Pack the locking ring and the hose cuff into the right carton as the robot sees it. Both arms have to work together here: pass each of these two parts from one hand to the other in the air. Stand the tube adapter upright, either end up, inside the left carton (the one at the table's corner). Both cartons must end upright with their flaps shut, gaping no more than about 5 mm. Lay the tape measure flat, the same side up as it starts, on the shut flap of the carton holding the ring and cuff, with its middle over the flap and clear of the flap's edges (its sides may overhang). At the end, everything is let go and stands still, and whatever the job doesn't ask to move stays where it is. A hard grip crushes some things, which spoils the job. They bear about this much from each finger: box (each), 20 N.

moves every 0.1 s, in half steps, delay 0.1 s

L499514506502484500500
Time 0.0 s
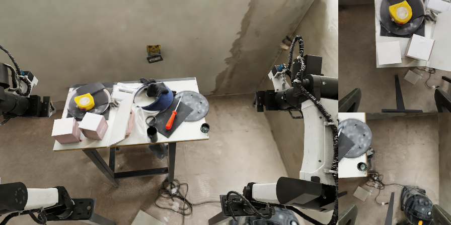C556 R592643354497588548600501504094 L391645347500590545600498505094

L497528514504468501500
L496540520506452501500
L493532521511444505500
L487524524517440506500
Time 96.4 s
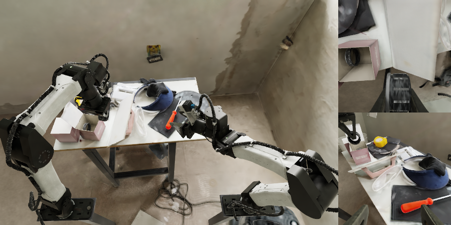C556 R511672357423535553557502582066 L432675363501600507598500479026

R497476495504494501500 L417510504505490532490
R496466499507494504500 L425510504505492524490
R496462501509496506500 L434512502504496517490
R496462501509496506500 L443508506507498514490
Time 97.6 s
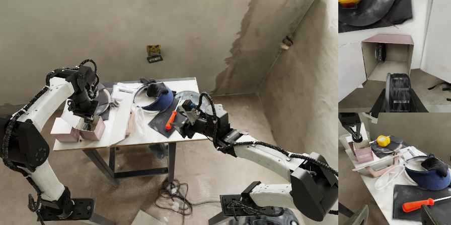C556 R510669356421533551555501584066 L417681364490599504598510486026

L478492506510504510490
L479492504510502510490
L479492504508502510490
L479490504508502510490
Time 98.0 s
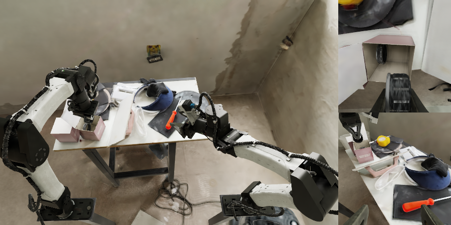C556 R510669356421533551555501584066 L417682364489599505598511485026

L481490504508502508490
L485494503505500505490
L491498502
L497502503
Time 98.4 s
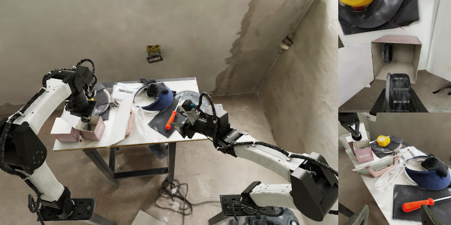C556 R510669356421533551555501584066 L414680364486599508598515485026

L502504502
L502504500
L502504500
L502504500
L502504500
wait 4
L508508502500504492490
L515512505499508484490
L521516509499510475490
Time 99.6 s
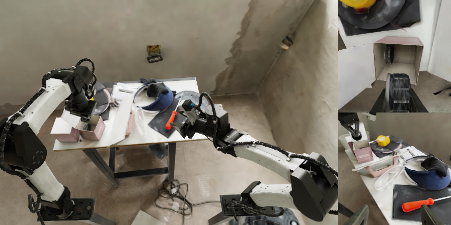C556 R510669356421533552555501583066 L414680365487599509598515484026

L525516509499512469490
L513530515501508469490
L500546520502504472490
L495570523505500479490
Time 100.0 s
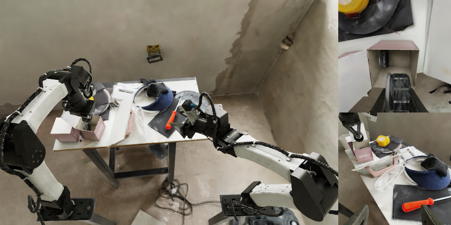C556 R510669356421533552555501583066 L413684366498600509598503482026

L498582526505500485490
L509564524506502489490
L517566524506502489490
L517574524506502491490
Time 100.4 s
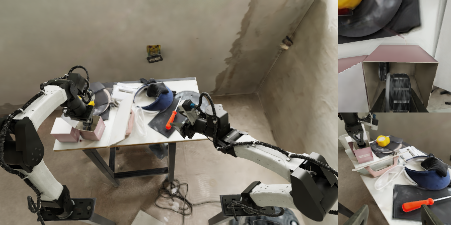C556 R510669356421533552555501583066 L412694368501599511599500484026

L515570516504502493490
L515566499493502492490
L514558485489502494490
L513542486491502494514
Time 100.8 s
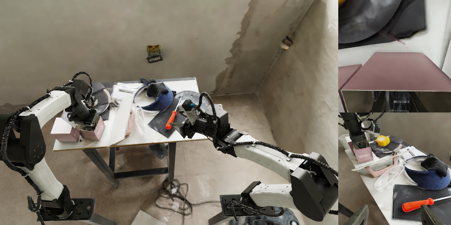C556 R510669356421533552555501583066 L412703367502600509599500484026

L513530486491502494509
L513518495495502493505
L513514499497502493500
L513514497495502493500
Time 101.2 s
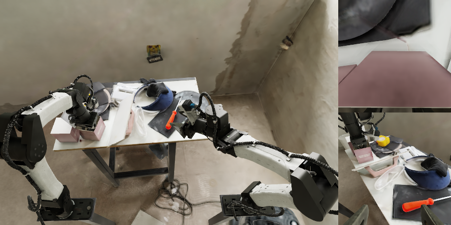C556 R510669356421533552555501583066 L412706366502600507599499484034

L513514495495502495500
L511514494495502495500
L505490477488502497500
L500468461482502498500
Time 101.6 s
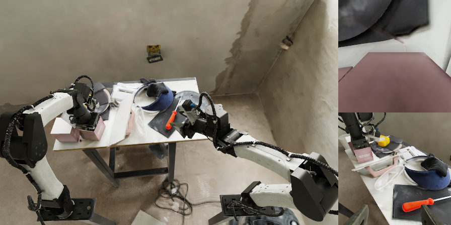C556 R510669356421533552555501583066 L413707366504600506599497484034

L496428460484502501500
L495392468487502501500
L488360491504502501487
L480344500516504499487
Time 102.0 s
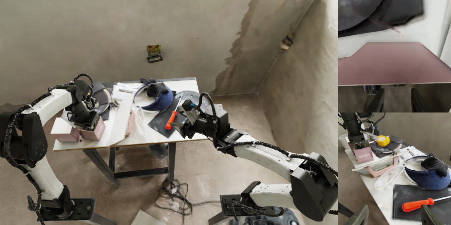C556 R510669356421533552555501583066 L413698365504600501598496482028

L460336497525504499482
L446332494529502500488
L422354499526494502494
L407378504524488501500
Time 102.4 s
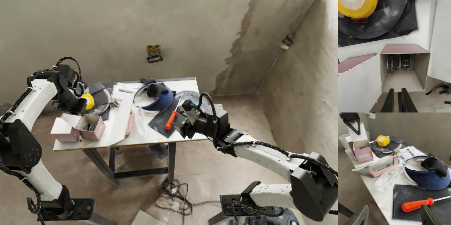C556 R510669356421533552555501583066 L405677369505599516598498483009

L411426505518482502500
L427458507514478503500
L442478512512476503500
L444484523516472503500
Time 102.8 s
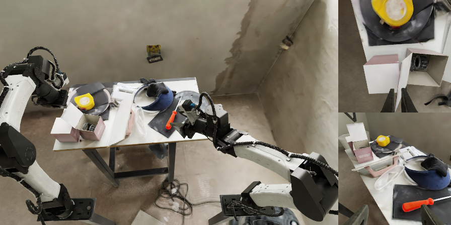C556 R510669356421534552555501583066 L393671371502597522600499493009

L454496523514466503500
L467510519512462503500
L479524512508460502500
L482528506508458502500
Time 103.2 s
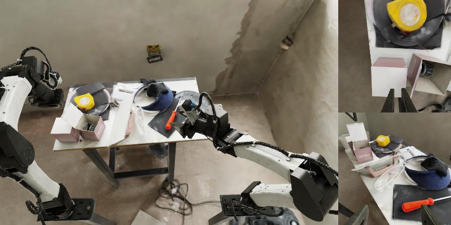C556 R510669356421534552555501583066 L388674372501597524600498507009

L505518495503454505500
L531510480501454506500
L547500471499456506500
L564486477505454507500
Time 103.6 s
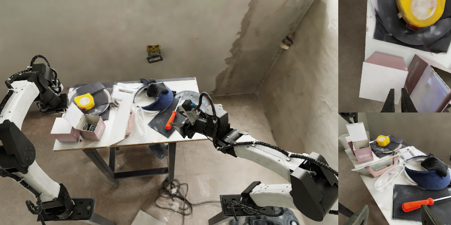C556 R510669356421534552555501583066 L393683369498598518597498525009

L567470486512450509500
L551464491516452510500
L548476494517448508500
L547492498519442506500
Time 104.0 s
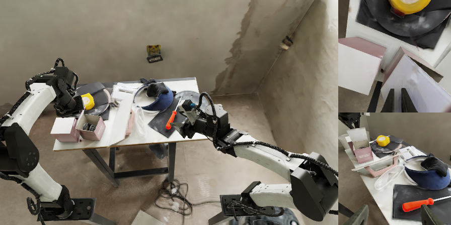C556 R510669356421534552555501583066 L405683367494598517591499540009

L530492502517452506500
L532506503517454506500
L529518508517454506500
L522540501510456508500
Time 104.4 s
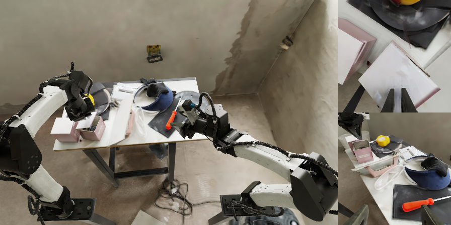C556 R510669356421534552555501583066 L413687366490598517582498557009

L517552496506462510500
L502542498504472509500
L489528502504480511500
L483472511506486511500
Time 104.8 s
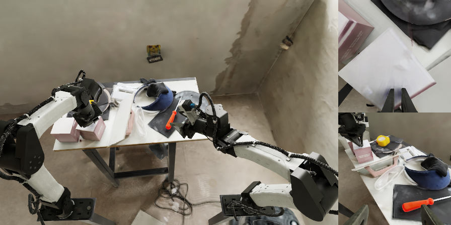C556 R510669356421534552555501583066 L417693364488598516575499566009

L480432516508490512500
L466428542507492514540
L450436561509492514540
L440464559503494515540
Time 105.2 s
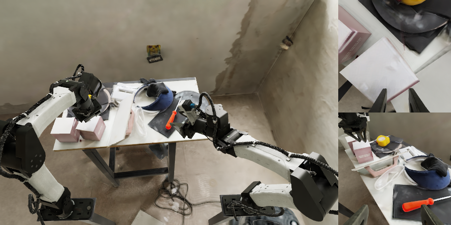C556 R510669356421534552555501583066 L417685372488597522573494568048

L429486554496496518540
L432488559498498518536
L437482562501500516517
L437480566503500515500
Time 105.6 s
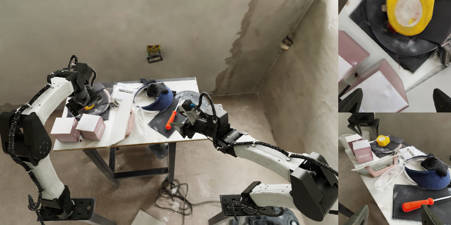C556 R510669356421534552555501583066 L409686383485596522572496570093

L435480566503500515500
L435482562501500516500
L437486562501500516500
L440490561499500516500
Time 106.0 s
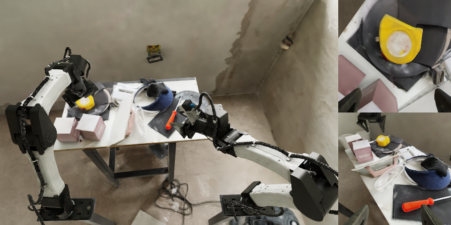C556 R510669356421534552555501583066 L402686395483595525572495570093

L441494555499500514500
L450492532497500514500
L462504516495500513500
L474510509495498511500
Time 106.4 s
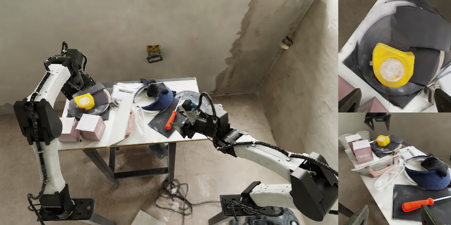C556 R510669356421534552555501583066 L396688404481595526572496569093

L479516512497498512500
L479516514497498512500
L477510513499498512500
L478502518504498511500
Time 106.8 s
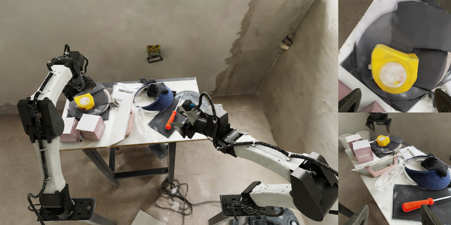C556 R510669356421534552555501583066 L396693404481596522573499568093

L477498520506496511500
L477496522506496511500
L476500524506496511500
L476498524506496511500
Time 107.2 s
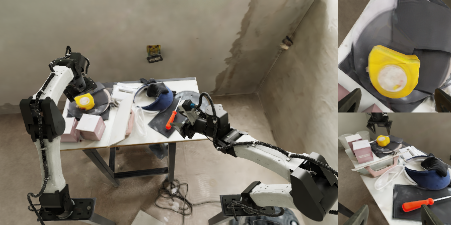C556 R510669356421534552555501583066 L396695405481596521573499568093

L475492519508496510500
L475484519508496510500
L476482515508496510500
L477482513508496510500
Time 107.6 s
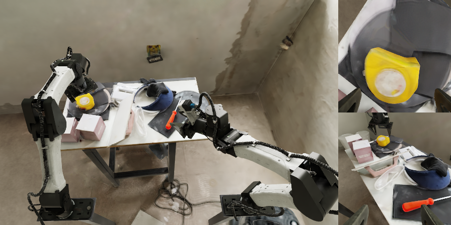C556 R510669356421534552555501583066 L396696406481596521573499568093

L479482514508496510500
L477482513506496510500
L479484510506496510500
L486488509505498507500
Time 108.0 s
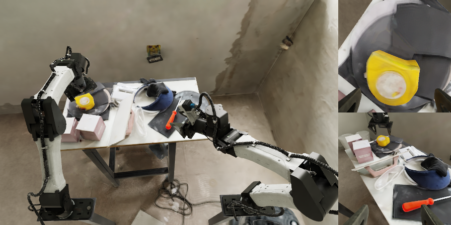C556 R510669356421534552555501583066 L394695407479595523572499569093

L491496502
hold
hold
hold
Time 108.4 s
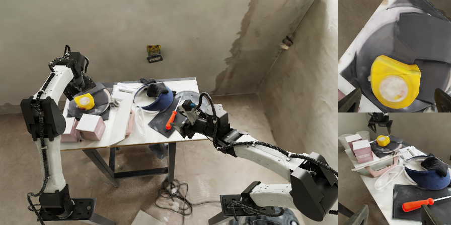C556 R510669356421534552555501583066 L393694408476594523572501570093

hold
L503510505503498497500
L506522510503498495500
L503542507501498494500
L500564500497496493500
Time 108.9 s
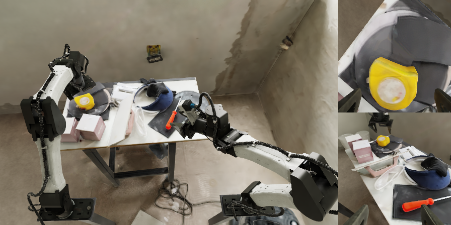C556 R510669356421534552555501583066 L393694410476593527572498569093

L501574486491496494500
L502568482489498494500
L506550483491498494500
L507538485493498494500
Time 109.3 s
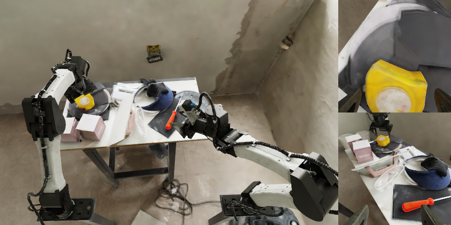C556 R510669356421534552555501583066 L392701408476594524571501570093

L509530488495498495491
L509526488495498495491
L509524488495498495482
L509522488495498495482
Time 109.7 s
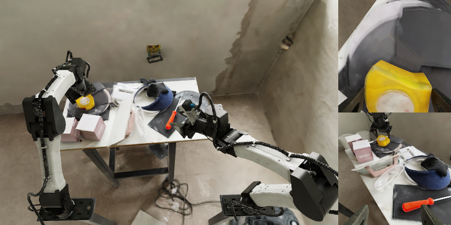C556 R510669356421534552555501583066 L392703408476594523571501570084

L509522488495498495482
L509522488495498495491
L509520488495498495491
L509474488495498495491
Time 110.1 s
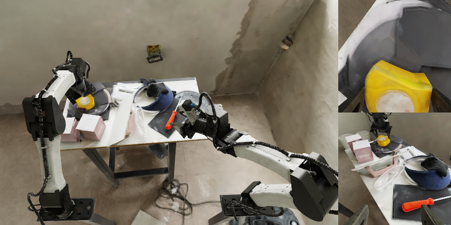C556 R510669356421534552555501583066 L392703408476594523571501570084

L509428486495498495490
L509384486495498495490
L507348485
L519354451
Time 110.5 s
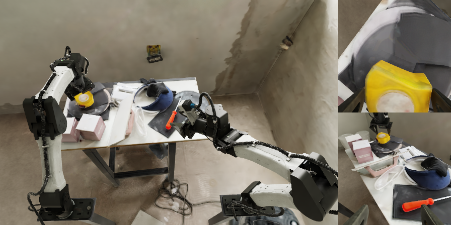C556 R510669356421534552555501583066 L392690411477594526571498570084

L533386405489500495490
L543444368479500495490
L551452370486500497490
L557438390
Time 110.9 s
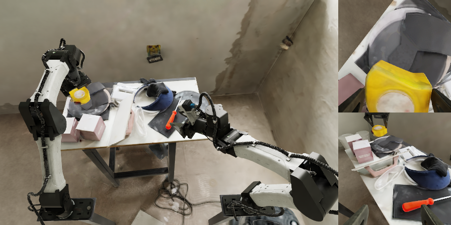C556 R510669356421534552555501583066 L394685400477596516570505571084

L544428440517500498490
L539432453523498497490
L537444451523496499490
L539456433516496499490
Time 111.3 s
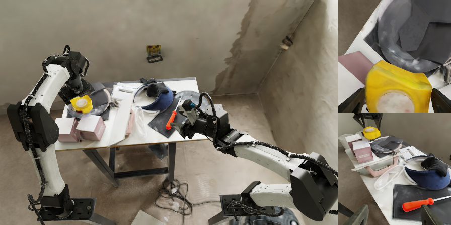C556 R510669356421534552555501583066 L401682386478596514571506570084

L536450446516498499490
L529450461518498500490
L519458467518496500490
L516468463516496501490
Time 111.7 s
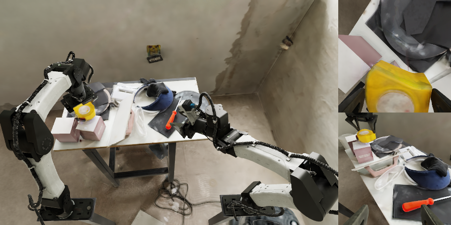C556 R510669356421534552555501583066 L406682377479597515571505570084

L515468467514498501490
L514464474516498501490
L510460482516498501490
L508460481516498501490
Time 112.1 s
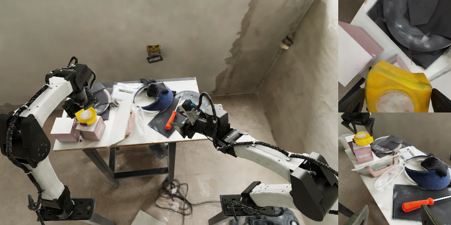C556 R510669356421534552555501583066 L408684373479597515571505570084

L509462479514498501490
L509464477514498501490
L509466477512498501490
L506466481510500502490
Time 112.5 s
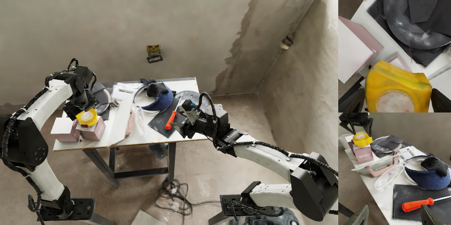C556 R510669356421534552555501583066 L409684371479596517571503571084

L503466484510500502490
L503466488510500502490
L503466488510500500490
L503466488508500500490
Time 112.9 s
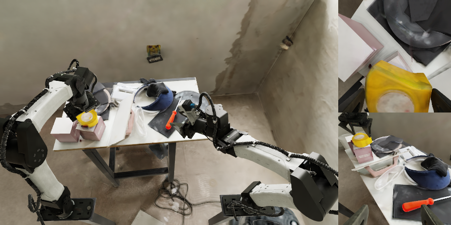C556 R510669356421534552555501583066 L410684371478596517571503571084

L503466488508500500490
L502468490508500502490
L500476492
L497488493
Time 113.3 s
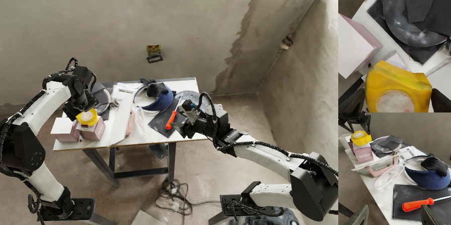C556 R510669356421534552555501583066 L411680370479595522571499570084

L495498495
L495504495
L497504495
L499504496
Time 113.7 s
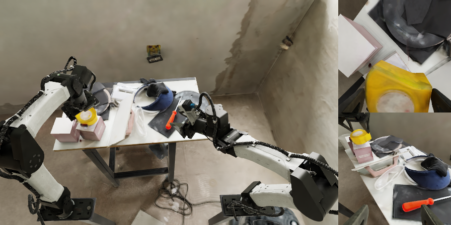C556 R510669356421534552555501583066 L410679370478595523571499571084

L498504498
hold
hold
hold
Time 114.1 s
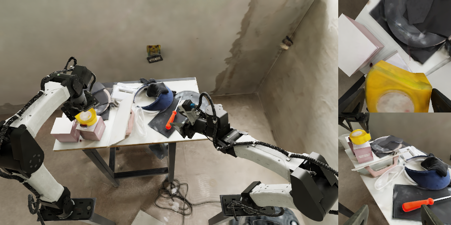C556 R510669356421534552555501583066 L410679369478595522571500571084

hold
L495514505
L488526508
L490532508
L494530511
L496516520505500497514
L497508524507500497511
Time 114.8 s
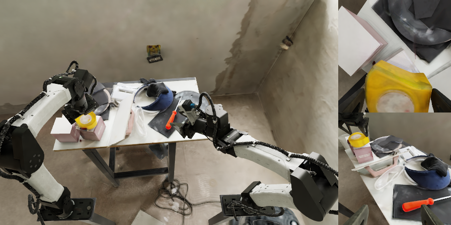C556 R510669356421534552555501583066 L410683367477596518571503571085

L497506522507500497508
L498506520
L498508518
L496508518
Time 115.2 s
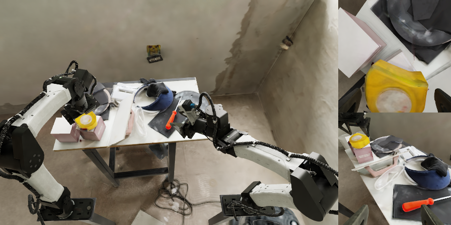C556 R510669356421534552555501583066 L410683368477595520570502571093

L497466512
L499424504
L497388485
L493382456494502501500
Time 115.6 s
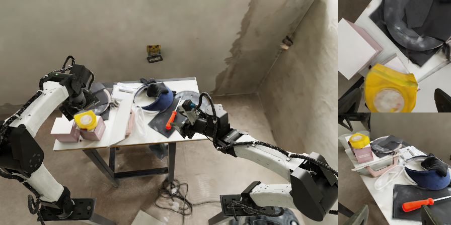C556 R510669356421534552555501583066 L409675372478594526570497571093

L490432441485502501500
L490468443483502502500
L493486458485502501500
L496486471492502500500
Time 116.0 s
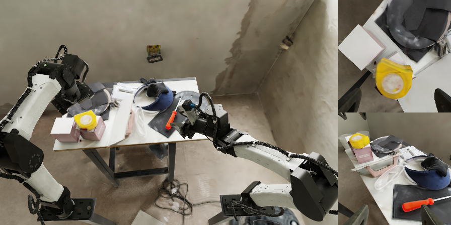C556 R510669356421534552555501583066 L409666369478594524570498571093

L497486477
L498484481
L499484485
L500484490
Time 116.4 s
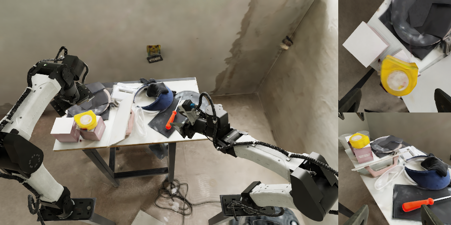C556 R510669356421534552555501583066 L408666367477595521571501571093

L501490494
L502498498
hold
L503504503
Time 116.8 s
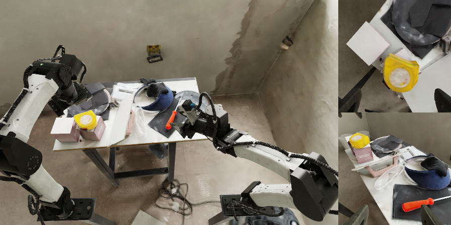C556 R510669356421534552555501583066 L408663365478595522571500571093

L503504503
L503504503
L503504503
L503504503
